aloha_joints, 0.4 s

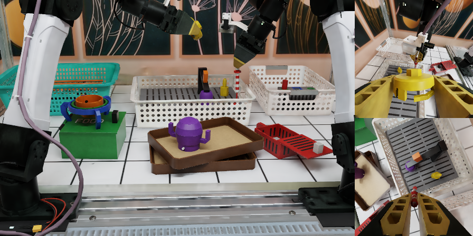R joints 11 116 110 -70 -25 -56, 419 -156 166, 12 46 -88, 94 -34 -4, 9. L joints -24 118 109 -34 53 30, 423 -31 257, 8 -91 -41, -99 -12 9, 61. Camera -572 51 403, 93 -4 -37, -4 -100 0
[-0.416, 2.053, 1.908, -0.587, 0.929, 0.525, 0.66, 0.199, 2.027, 1.911, -1.225, -0.441, -0.978, 0.10]

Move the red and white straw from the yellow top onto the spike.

[-0.416, 2.053, 1.908, -0.587, 0.929, 0.525, 0.52, 0.190, 1.955, 1.759, -1.090, -0.449, -0.975, 0.03]
